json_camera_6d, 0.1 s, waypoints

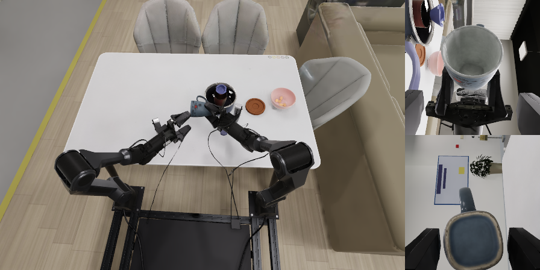R 24 -102 891, -75 -58 32, 0 48 88, 57. L -61 -53 863, 75 -58 32, 0 -48 -87, 80. Camera 955, -1 -48 -88
{"right": {"position": [0.024, -0.102, 0.891], "rotation": [0.663, -0.659, 0.354, 0.002, 0.475, 0.880], "gripper": 0.057}, "left": {"position": [-0.061, -0.053, 0.863], "rotation": [-0.666, -0.653, 0.360, 0.002, -0.484, -0.875], "gripper": 0.080}}

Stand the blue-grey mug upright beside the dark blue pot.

{"right": {"position": [0.024, -0.102, 0.891], "rotation": [0.668, -0.654, 0.354, 0.001, 0.478, 0.879], "gripper": 0.016}, "left": {"position": [-0.052, -0.079, 0.874], "rotation": [-0.660, -0.662, 0.354, 0.011, -0.479, -0.878], "gripper": 0.080}}
